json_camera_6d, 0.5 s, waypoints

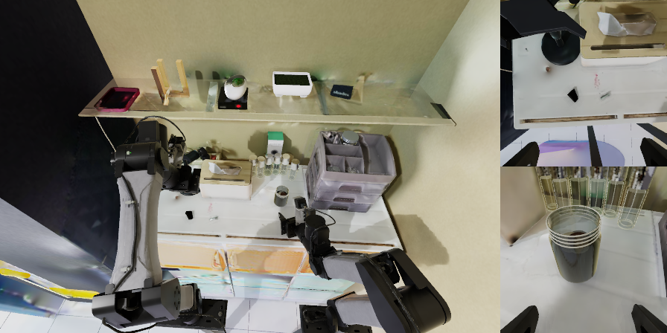R 154 173 829, -26 -42 87, 96 -20 19, 85. L -201 50 644, 5 26 96, 100 4 -6, 92. Camera 774, 1 -66 -75
{"right": {"position": [0.154, 0.173, 0.829], "rotation": [-0.099, -0.885, -0.456, 0.961, -0.204, 0.187], "gripper": 0.085}, "left": {"position": [-0.201, 0.050, 0.644], "rotation": [0.059, -0.964, 0.258, 0.997, 0.045, -0.059], "gripper": 0.092}}

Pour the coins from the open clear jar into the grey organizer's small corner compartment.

{"right": {"position": [0.143, 0.129, 0.814], "rotation": [-0.060, -0.802, -0.594, 0.957, -0.217, 0.195], "gripper": 0.084}, "left": {"position": [-0.201, 0.050, 0.644], "rotation": [0.059, -0.964, 0.258, 0.997, 0.045, -0.059], "gripper": 0.092}}
